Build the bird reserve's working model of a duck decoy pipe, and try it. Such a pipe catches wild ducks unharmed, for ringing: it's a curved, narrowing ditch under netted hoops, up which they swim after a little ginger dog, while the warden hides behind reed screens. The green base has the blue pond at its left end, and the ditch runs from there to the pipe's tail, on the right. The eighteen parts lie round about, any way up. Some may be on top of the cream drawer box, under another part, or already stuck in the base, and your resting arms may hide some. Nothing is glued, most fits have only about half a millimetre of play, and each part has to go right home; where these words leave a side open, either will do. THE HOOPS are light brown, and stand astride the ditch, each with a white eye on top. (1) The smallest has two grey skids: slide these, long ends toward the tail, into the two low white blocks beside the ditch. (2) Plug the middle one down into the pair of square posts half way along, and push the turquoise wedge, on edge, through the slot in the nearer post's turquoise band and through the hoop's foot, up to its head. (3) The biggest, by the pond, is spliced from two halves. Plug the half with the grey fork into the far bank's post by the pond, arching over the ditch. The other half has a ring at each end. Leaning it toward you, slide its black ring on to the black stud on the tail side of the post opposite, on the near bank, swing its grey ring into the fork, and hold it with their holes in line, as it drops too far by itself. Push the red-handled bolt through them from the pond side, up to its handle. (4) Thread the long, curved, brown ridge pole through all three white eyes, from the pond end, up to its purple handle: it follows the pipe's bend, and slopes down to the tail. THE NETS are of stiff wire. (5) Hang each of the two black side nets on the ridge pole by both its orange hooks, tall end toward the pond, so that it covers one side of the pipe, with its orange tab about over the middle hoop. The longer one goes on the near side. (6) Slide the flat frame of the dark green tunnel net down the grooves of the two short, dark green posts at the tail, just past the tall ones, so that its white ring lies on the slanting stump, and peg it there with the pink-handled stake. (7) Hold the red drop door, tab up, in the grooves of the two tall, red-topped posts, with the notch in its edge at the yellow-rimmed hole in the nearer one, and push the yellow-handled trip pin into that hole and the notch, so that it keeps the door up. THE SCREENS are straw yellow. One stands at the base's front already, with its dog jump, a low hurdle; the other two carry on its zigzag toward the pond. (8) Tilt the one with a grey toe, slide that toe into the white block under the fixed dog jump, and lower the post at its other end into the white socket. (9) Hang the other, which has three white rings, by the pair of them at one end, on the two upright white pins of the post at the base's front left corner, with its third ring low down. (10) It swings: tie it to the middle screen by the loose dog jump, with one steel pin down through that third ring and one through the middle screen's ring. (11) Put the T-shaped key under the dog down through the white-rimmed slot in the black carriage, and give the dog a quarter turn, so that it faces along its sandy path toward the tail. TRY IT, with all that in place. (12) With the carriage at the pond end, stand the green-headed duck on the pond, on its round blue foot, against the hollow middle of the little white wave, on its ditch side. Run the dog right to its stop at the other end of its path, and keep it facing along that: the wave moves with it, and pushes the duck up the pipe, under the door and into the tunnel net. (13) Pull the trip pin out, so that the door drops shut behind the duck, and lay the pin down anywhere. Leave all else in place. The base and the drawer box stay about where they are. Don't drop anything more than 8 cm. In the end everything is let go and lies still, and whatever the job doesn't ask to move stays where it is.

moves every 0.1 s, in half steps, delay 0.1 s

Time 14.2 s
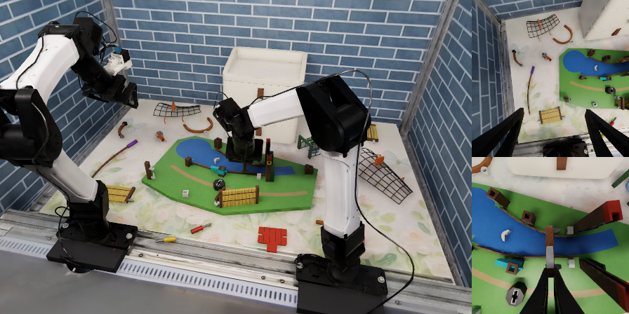C538 R503656446506587549600498490008 L421613455520583552594500465092

R519518497501506494493
R517518496501506494493
R517516496499506493493
R512512498500504496493
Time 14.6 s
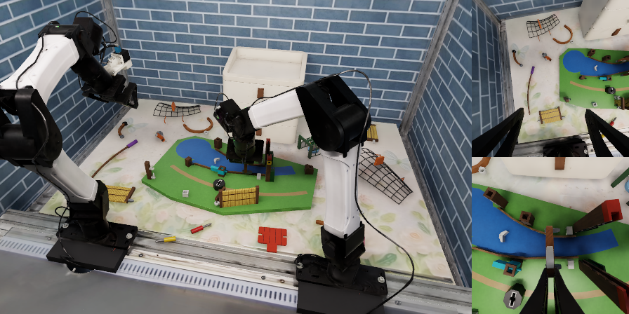C538 R505657446508587549599497489008 L421613455520583552594500465092

R509506500
R507502499
hold
hold
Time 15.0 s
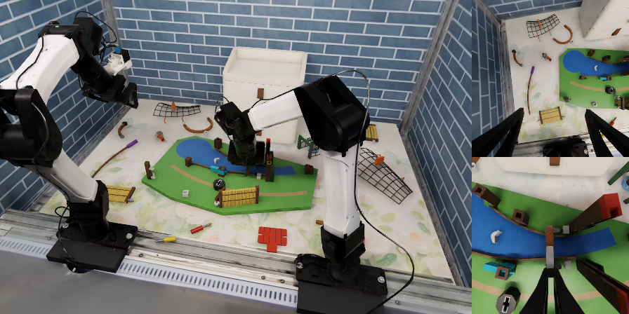C538 R506658445510587549599495488008 L421613455520583552594500465092

R497496501
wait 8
R499502502501498503493
R500506504503498503493
R504512502
R508516497
R508514497
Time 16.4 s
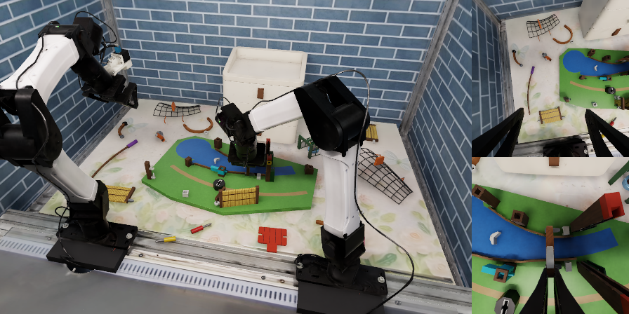C538 R506660446510586550599496487009 L421613455520583552594500465092

R505506498
hold
hold
hold
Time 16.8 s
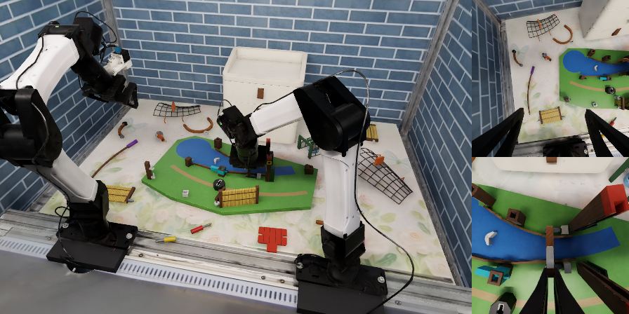C538 R507661446510586550599497487009 L421613455520583552594500465092

hold
hold
hold
hold
